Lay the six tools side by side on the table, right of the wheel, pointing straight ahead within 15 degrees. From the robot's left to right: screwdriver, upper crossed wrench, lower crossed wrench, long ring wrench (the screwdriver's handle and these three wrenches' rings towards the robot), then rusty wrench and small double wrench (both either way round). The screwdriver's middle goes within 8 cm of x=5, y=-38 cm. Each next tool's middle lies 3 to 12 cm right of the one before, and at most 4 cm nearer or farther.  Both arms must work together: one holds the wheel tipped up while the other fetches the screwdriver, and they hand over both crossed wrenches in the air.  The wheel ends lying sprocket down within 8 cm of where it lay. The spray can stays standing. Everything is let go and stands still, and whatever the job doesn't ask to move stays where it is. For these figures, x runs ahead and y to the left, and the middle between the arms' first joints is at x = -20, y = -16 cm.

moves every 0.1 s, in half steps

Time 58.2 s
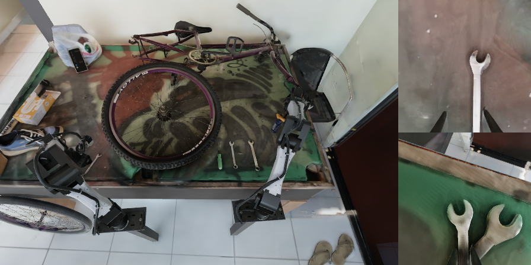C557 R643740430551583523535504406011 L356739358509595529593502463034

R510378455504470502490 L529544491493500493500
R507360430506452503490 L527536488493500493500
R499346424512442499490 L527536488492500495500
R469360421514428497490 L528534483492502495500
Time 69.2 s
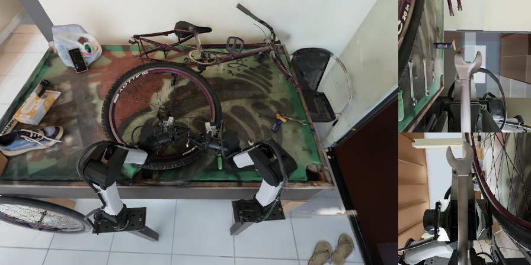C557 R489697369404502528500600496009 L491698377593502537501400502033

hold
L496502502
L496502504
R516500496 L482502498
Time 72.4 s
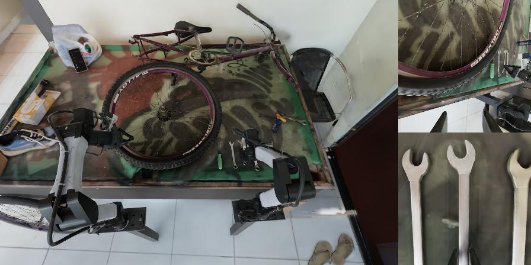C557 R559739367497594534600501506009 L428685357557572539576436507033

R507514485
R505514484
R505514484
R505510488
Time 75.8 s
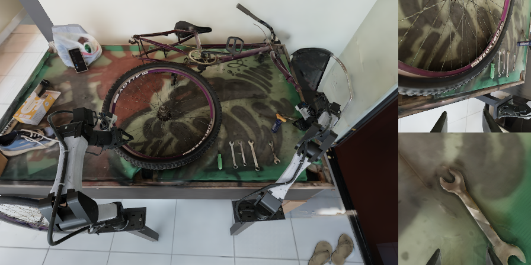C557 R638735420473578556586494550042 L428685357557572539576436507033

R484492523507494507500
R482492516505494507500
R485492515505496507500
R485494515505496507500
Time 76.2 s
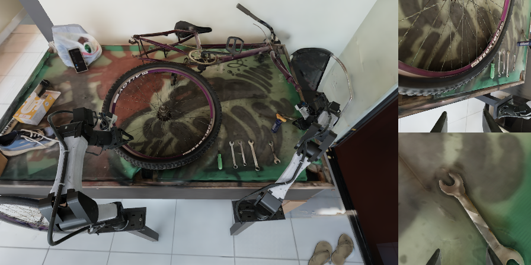C557 R638734420472578557586494551042 L428685357557572539576436507033

R485494515505496509500
R487496513503496506500
R489498507501498506500
R496498504
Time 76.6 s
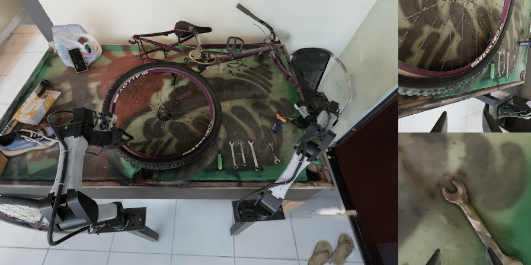C557 R636734422469576558585495552042 L428685357557572539576436507033

hold
hold
hold
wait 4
R505508509
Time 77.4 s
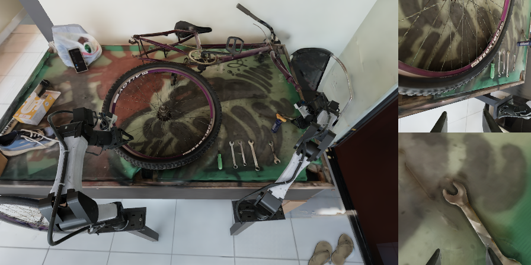C557 R636734423468575558585495552042 L428685357557572539576436507033

R508516519
R506526527
R499532530
R494528526
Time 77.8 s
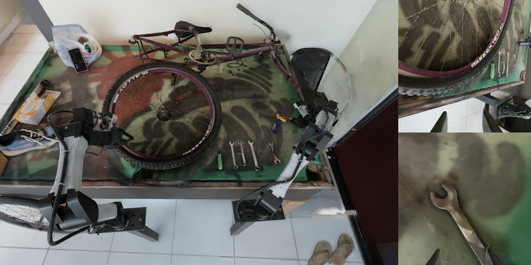C557 R637738427468575558585496552042 L428685357557572539576436507033

R490522519
R493514513
R499512514
R501512514
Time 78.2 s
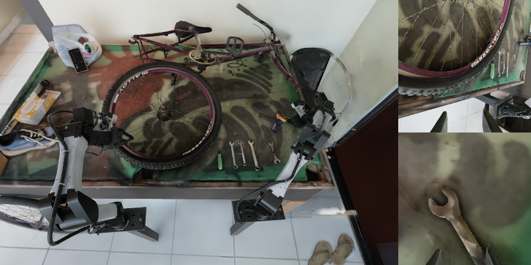C557 R636740429467575557585497553042 L428685357557572539576436507033

R501516512
R501516506
R502516502
R500514498
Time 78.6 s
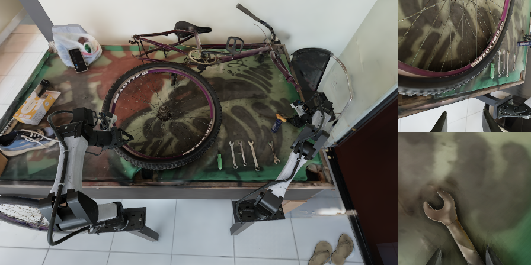C557 R636741430468574558585496552042 L428685357557572539576436507033

R498514496
R499516494
R497516494
R497516494
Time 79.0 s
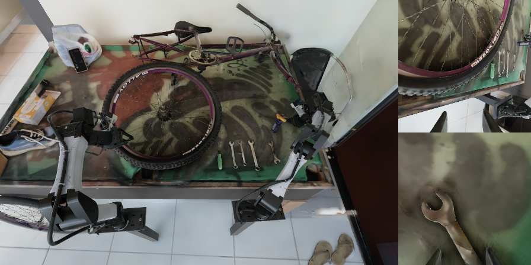C557 R636741430468574559585495552042 L428685357557572539576436507033

R497516494
R497514494
R497514492
R499516492494498497460
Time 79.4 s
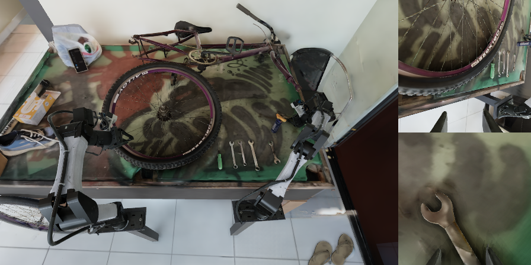C557 R636741431468573560585495552031 L428685357557572539576436507033

R499518492494500497460
R499518492494500497480
R503524488492502497500
R503524488492502497500
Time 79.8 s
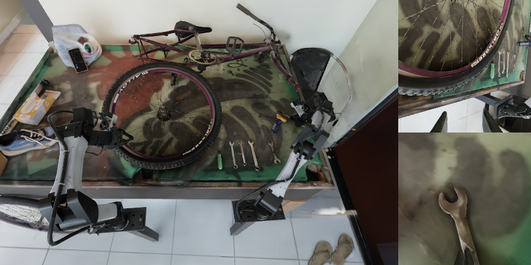C557 R635740431467572560584494553000 L428685357557572539576436507033

R503524488492502497500
R501524488492502497500
R501524488492502497500
R503524488490502499500
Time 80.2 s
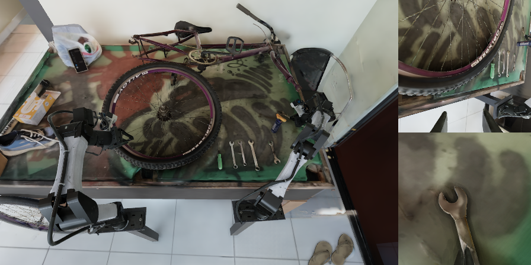C557 R635740431467572561584494553000 L428685357557572539576436507033

R503524488490502499500
R505522490492502497500
R505522492492502497500
R505522490492502497500
R505508492494502495500
R506494497496502496500
R509476491499502494514
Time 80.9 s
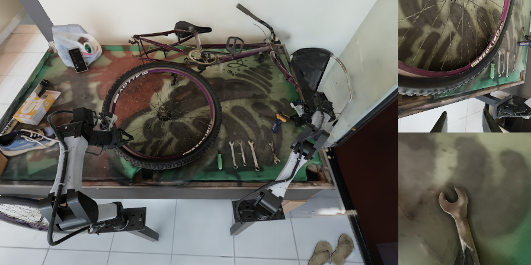C557 R635740431467573560584494553002 L428685357557572539576436507033

R511454489501502492507
R515448463499502494540
R524440442497502494535
R522438454503500492519
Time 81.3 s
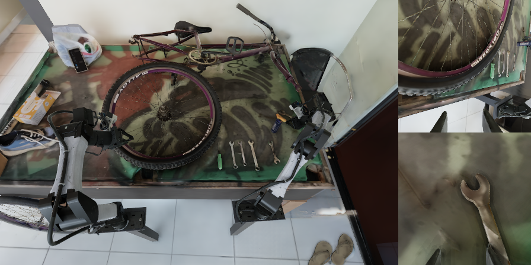C557 R633741425466577554585500553043 L428685357557572539576436507034

R529442467509500491500
R528440484513500491500
R522438498515500491500
R520438504515500491500
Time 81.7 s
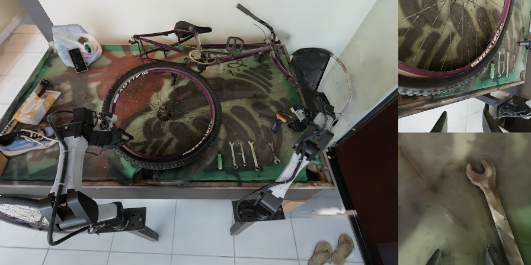C557 R634742421467578553585500553043 L428685357557572539576436507034

R522438506515500493500
R522438506515500493500
R522438506515500493500
R520440506515500493500
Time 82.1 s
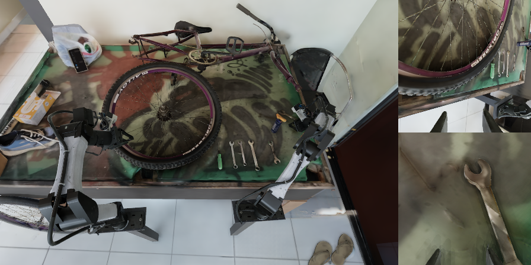C557 R636739421468577555585497553043 L428685357557572539576436507034

R513450507513498495500
R503472508508498499500
R497494508
R497500506
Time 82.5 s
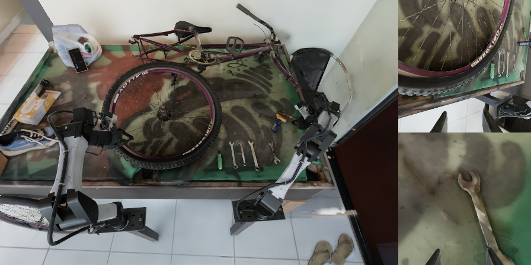C557 R637734421469576558585494553043 L428685357557572539576436507034

R498502504
R500502504
R500504502
R500506502
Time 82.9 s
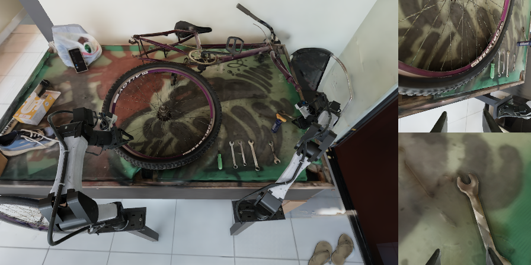C557 R637733422469575559585493553043 L428685357557572539576436507034

R498508500
R498510500
R498510500
R498510500
R498510498
R498510498
R498510498
R498510498
R498508498
R498508498
R505514513498506502500
R512520525498510502500
R515528536498514500500
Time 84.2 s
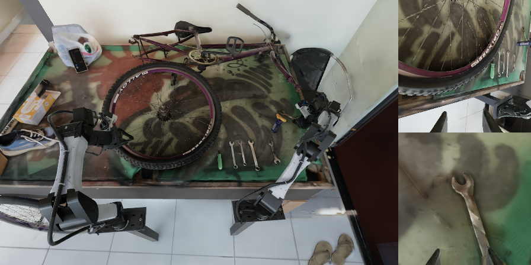C557 R639734424471574560586493551043 L428685357557572539576436507034

R512532541498514500500
R503528536496512502500
R493526531496508502500
R492520523496506500500
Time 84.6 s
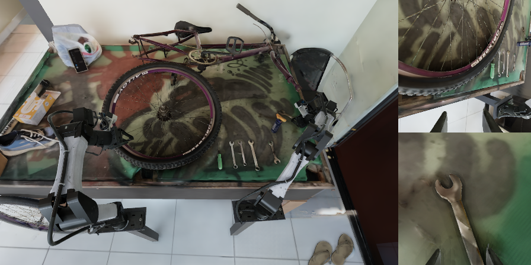C557 R640739428473575561588494547043 L428685357557572539576436507034

R494516522
R496514518
R496516518
R495518512
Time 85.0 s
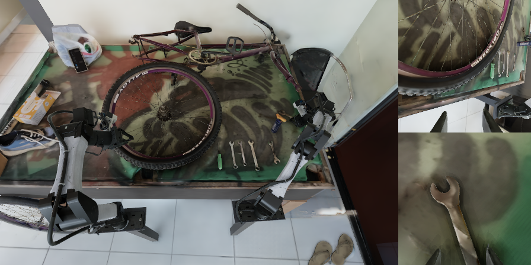C557 R639741430473575561588494546043 L428685357557572539576436507034

R495518506
R496516504
R492518499
R492518497
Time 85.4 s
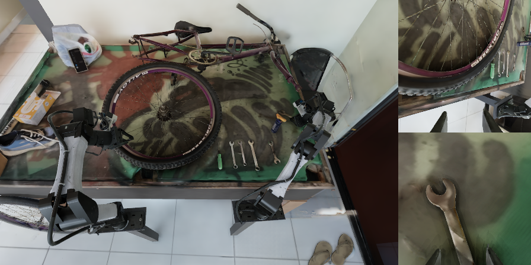C557 R640741431474574562588492546043 L428685357557572539576436507034

R490518497
R490518497
R490518497
R490516497
R492516495
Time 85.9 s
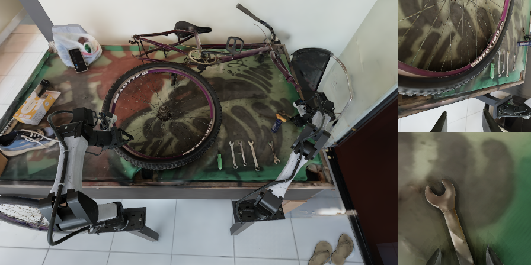C557 R640741432475574562589492545043 L428685357557572539576436507034

R492514495
R492514495
R492514495
R492514495
R492516495496498500460
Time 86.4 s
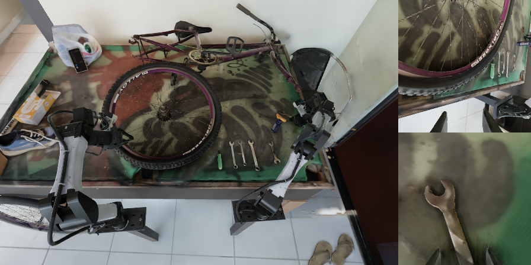C557 R639741432474574562589493545031 L428685357557572539576436507034

R494520495496498500460
R499518494496500498480
R501518490494502499487
R501518490494500499487
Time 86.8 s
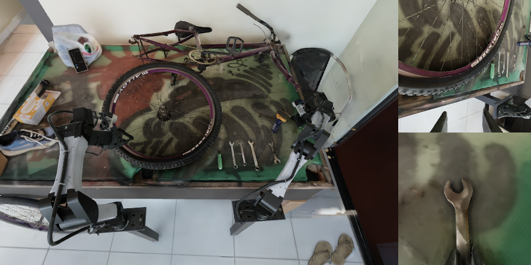C557 R639741432474573563588492546014 L428685357557572539576436507034

R501518490494500499487
R501518492494502499490
R501518492494502499490
R501518490494502499490
R501518492494500499490
R503504494496500500490
R504490496498502498490
R507452491502504496490
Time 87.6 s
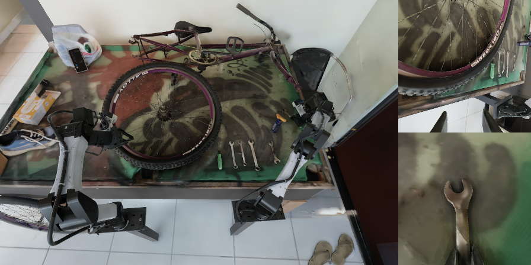C557 R638741432474573563588492546014 L428685357557572539576436507034

R508418483504504496490
R507384450506510499490
R511350427512516497490
R511324407522522496490
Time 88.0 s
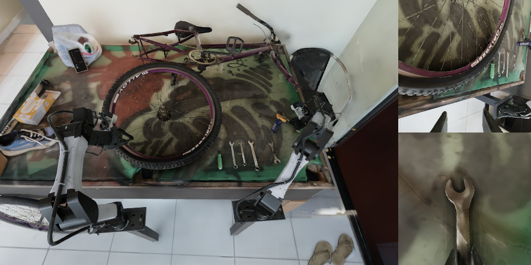C557 R633738422473577558590499543014 L428685357557572539576436507034

R519304399530528497490
R508312388530530499490
R493332387528528503490
R472362393526524506490
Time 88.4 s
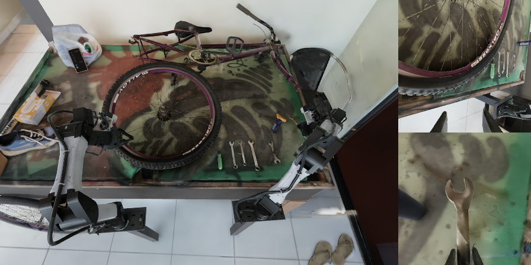C557 R632719401484574565596496528014 L428685357557572539576436507034

R461380400524522506490
R450400409522520504490
R444412414520518504490
R433434425516516501490
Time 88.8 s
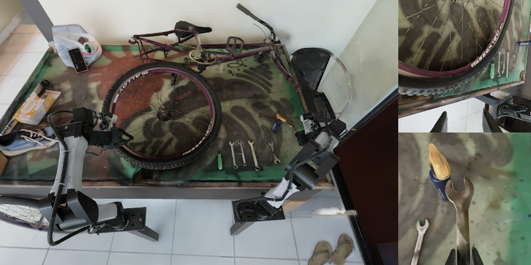C557 R621713383488572568598500518014 L428685357557572539576436507034

R428454433512516501490
R419480446508514501490
R414500458506514499490
R402528477502512498490
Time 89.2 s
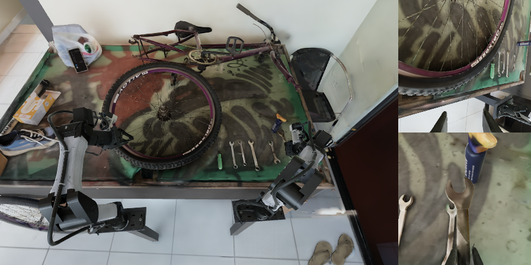C557 R605717372491574567599501512014 L428685357557572539576436507034

R401548487500514500490
R416560500498516500490
R433562506498518502490
R463552513502518502490
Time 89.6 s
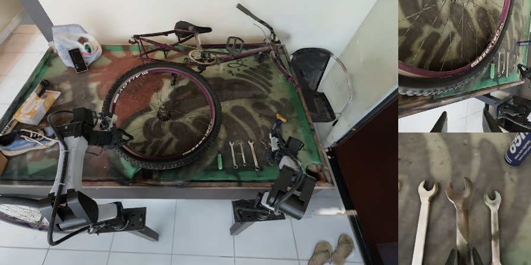C557 R588732370493577564599500511014 L428685357557572539576436507034

R483548514504518502490
R499538512504514502490
R505528513506510503490
R508506517508506501490
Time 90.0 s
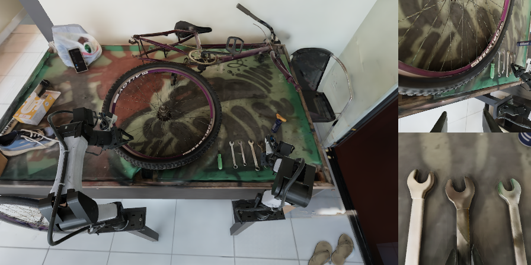C557 R586741371497577564600500505014 L428685357557572539576436507034

R507502513506504503490
R503500506
hold
hold
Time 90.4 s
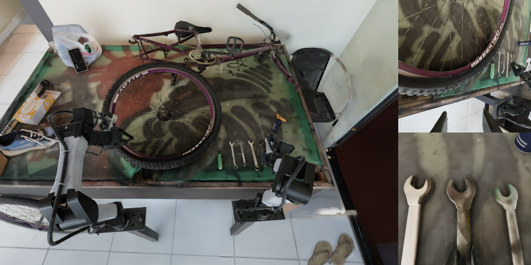C557 R587741372497575566600499505013 L428685357557572539576436507034

hold
R500500500500502504514
R500498500500502504512
R501482506506502503509
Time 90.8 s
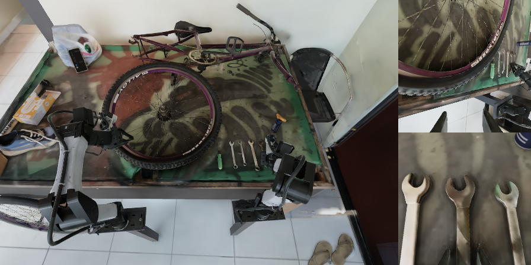C557 R587742372497576565600500504025 L428685357557572539576436507034

R505464514514502499500
R506424521516500498500
R510386527518500496500
R513348531518498496500
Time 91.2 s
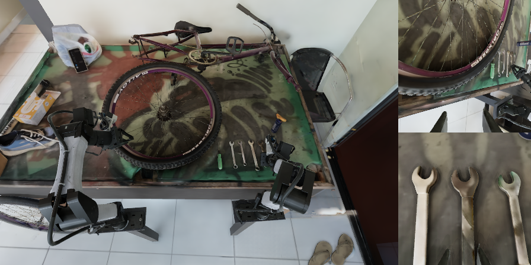C557 R586737368496579561600503503025 L428685357557572539576436507034

R519324536519498494500
R516334526517498494500
R512350519517498494500
R511382515517498494500
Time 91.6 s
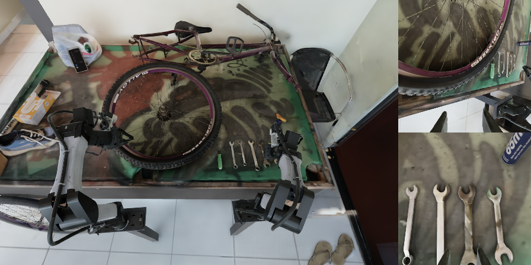C557 R585719368495581559600504503025 L428685357557572539576436507034

R513404515519498492500
R514426517519498492500
R514438519519498494500
R514442521519498494500
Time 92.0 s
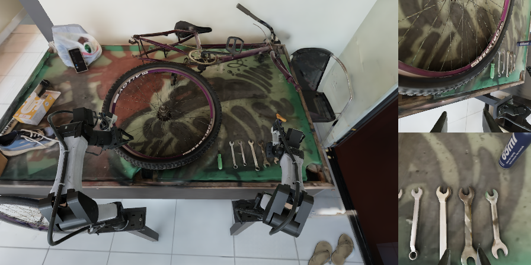C557 R585716367495581559600504503025 L428685357557572539576436507034

R512444521519498494500
R512444521519498494500
R512444521519498494500
R506454517516496496500
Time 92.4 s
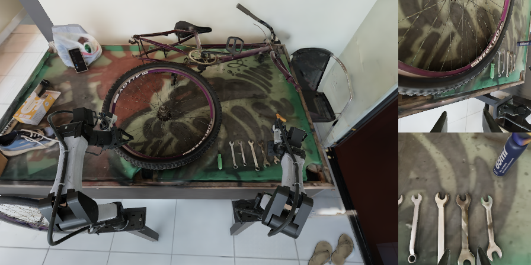C557 R587711369497578563600502503025 L428685357557572539576436507034

R501472510510496497500
R500488504
R502494502
R502496502
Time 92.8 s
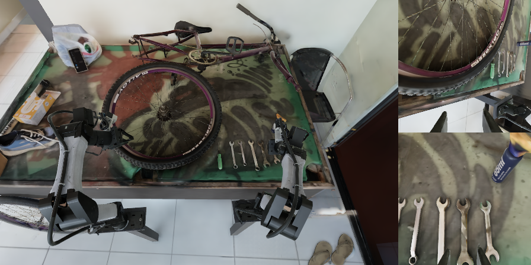C557 R587709370496576565600501504025 L428685357557572539576436507034

hold
hold
hold
hold
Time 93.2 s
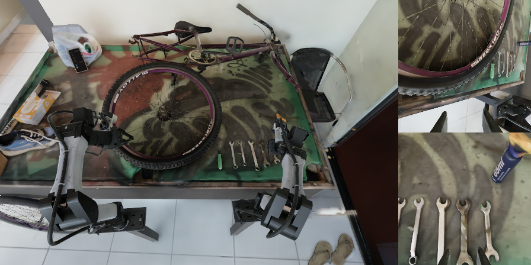C557 R587709370496576565600501504025 L428685357557572539576436507034

hold
hold
hold
hold
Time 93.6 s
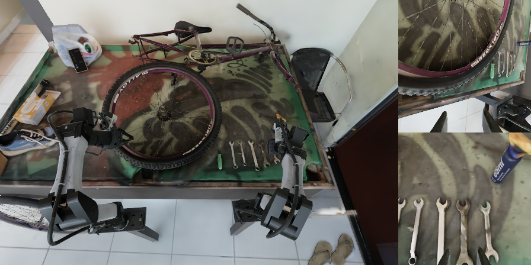C557 R587709370496576565600501504025 L428685357557572539576436507034

hold
hold
hold
hold
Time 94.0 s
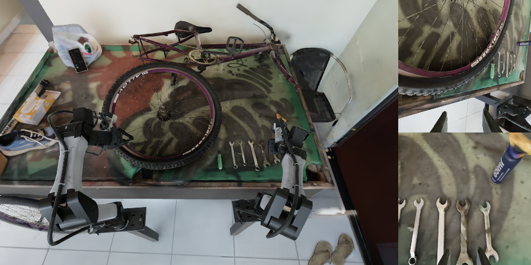C557 R587709370496576565600501504025 L428685357557572539576436507034

done
